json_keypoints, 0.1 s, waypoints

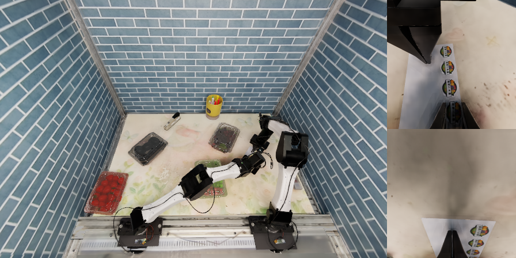R 408 -330 15, -9 18 -98, -63 -77 -8, 0. L 326 -303 15, 56 -53 -64, -69 -72 0, 16. Camera -123 68 874, 63 -2 -77, -1 -100 1
{"right": {"points": [418.8, -351.0, 132.7, 414.5, -322.1, 15.9, 401.8, -337.5, 14.3]}, "left": {"points": [259.3, -238.8, 91.3, 313.4, -315.9, 14.7, 338.6, -289.8, 14.9]}}

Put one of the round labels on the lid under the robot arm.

{"right": {"points": [420.0, -347.8, 124.0, 417.6, -317.9, 7.4, 405.2, -333.5, 5.4]}, "left": {"points": [258.1, -237.4, 120.0, 311.7, -310.9, 40.2, 333.8, -288.3, 40.5]}}
